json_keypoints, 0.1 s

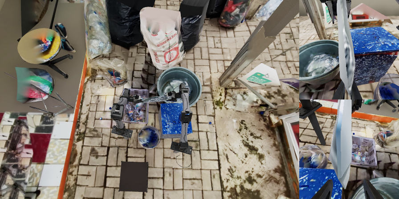R 425 -51 141, -23 82 -53, 94 33 10, 51. L 337 185 114, 21 -94 -26, -98 -20 -5, 11. Camera -233 -45 1748, 35 9 -93, 26 -97 0
{"right": {"points": [453.4, -148.6, 204.5, 392.0, -62.3, 137.8, 458.7, -38.8, 144.6]}, "left": {"points": [312.1, 298.5, 144.9, 321.9, 182.2, 113.1, 352.2, 188.5, 114.5]}}

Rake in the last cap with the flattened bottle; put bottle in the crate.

{"right": {"points": [444.6, -131.0, 185.4, 382.7, -48.3, 115.1, 448.4, -24.9, 119.4]}, "left": {"points": [311.1, 298.3, 145.8, 326.1, 183.0, 114.3, 345.7, 187.1, 115.1]}}
